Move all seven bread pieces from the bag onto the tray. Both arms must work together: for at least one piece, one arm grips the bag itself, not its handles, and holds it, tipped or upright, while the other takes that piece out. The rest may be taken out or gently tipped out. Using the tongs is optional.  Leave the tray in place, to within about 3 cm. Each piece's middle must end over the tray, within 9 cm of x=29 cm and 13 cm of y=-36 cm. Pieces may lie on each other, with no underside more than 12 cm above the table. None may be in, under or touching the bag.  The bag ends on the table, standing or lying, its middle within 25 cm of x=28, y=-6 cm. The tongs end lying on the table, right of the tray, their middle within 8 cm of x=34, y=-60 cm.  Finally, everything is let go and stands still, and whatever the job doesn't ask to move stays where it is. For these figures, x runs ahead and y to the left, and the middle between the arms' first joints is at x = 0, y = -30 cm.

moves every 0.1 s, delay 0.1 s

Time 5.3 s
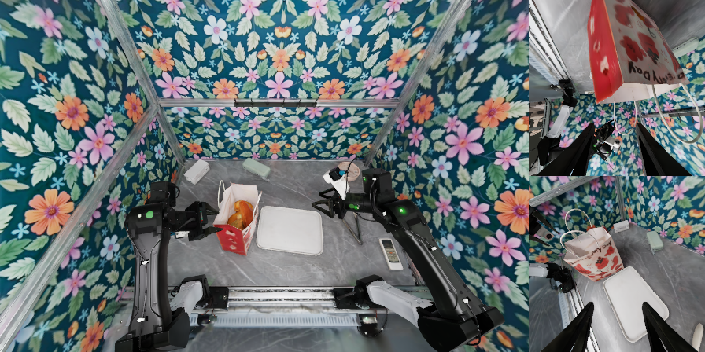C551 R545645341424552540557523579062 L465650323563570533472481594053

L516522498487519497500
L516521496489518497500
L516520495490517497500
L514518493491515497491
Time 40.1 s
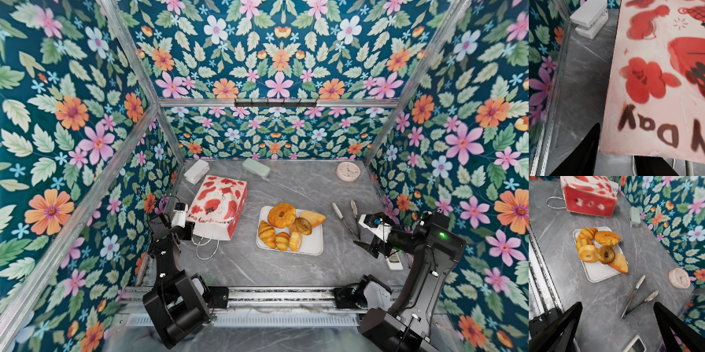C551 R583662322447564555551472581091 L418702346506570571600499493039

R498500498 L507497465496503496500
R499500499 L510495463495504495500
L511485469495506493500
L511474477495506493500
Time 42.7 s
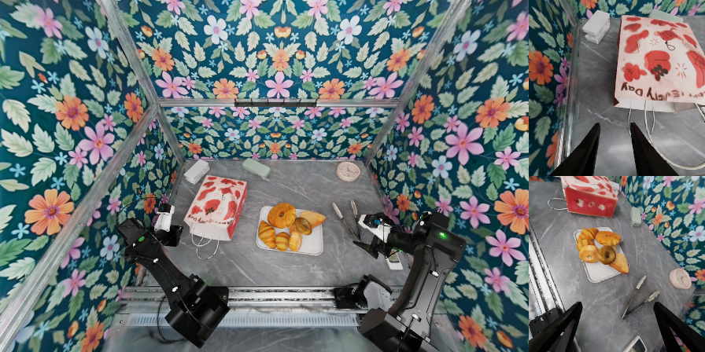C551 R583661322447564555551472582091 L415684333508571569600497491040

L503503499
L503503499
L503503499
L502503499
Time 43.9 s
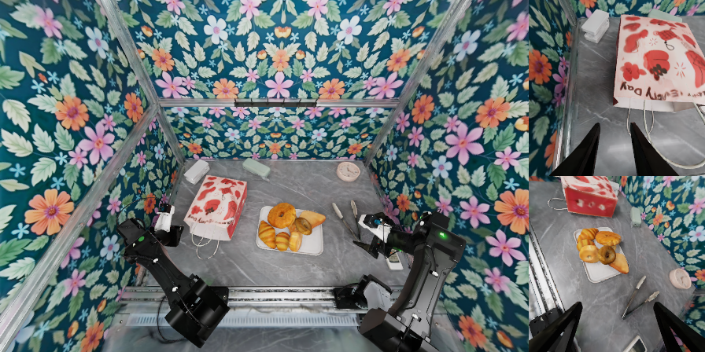C551 R583661322447564555551472582091 L415684333509572569600496491040

L502502499
L502502499
L502502499
done
